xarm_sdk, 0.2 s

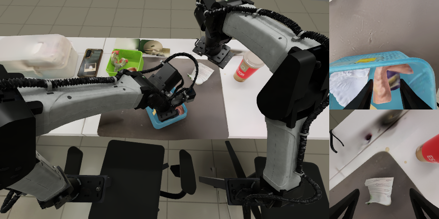R 491 -185 90, 29 -27 -92, -64 -77 2, 94. L 279 -18 30, 13 -38 -92, -95 -32 0, 48. Camera 59 8 546, 40 0 -92, 2 -100 1
right.set_servo_cartesian([491.4, -185.1, 90.3, 178.8, -23.2, -39.6])
right.set_gripper_position(847)
left.set_servo_cartesian([278.9, -18.2, 30.1, 179.9, -23.5, -71.2])
left.set_gripper_position(434)

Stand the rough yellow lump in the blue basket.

right.set_servo_cartesian([491.4, -185.2, 90.2, 178.7, -23.1, -39.6])
right.set_gripper_position(850)
left.set_servo_cartesian([273.5, -12.3, 67.3, 179.2, -22.2, -70.9])
left.set_gripper_position(425)
